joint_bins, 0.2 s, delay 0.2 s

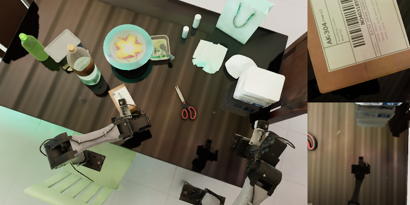R joints -12 76 98 -84 -5 -12, 275 -350 313, 46 1 -89, 2 -100 0, 92. L joints -48 89 58 -52 -28 -79, 251 153 92, 42 24 -87, 53 -85 3, 91. Camera 100 -29 1249, 22 7 -97, 31 -95 0

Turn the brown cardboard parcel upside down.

128 128 128 128 128 128 255 135 138 130 131 126 118 255
